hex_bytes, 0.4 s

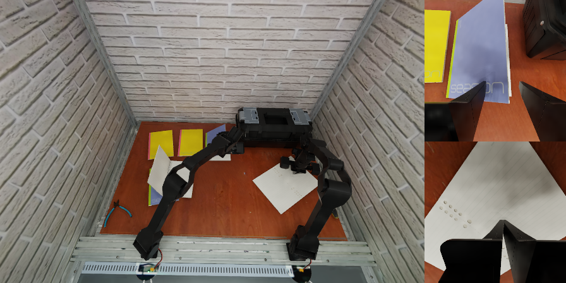R 446 850 477, 0 100 2, 97 0 -24, 0. L 82 801 593, 8 82 56, 100 -9 -1, 48. Camera 890, 1 78 63, 100 -1 0

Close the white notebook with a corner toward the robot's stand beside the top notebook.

8048017F9800800800FFF75887A8E37CB8617E071D
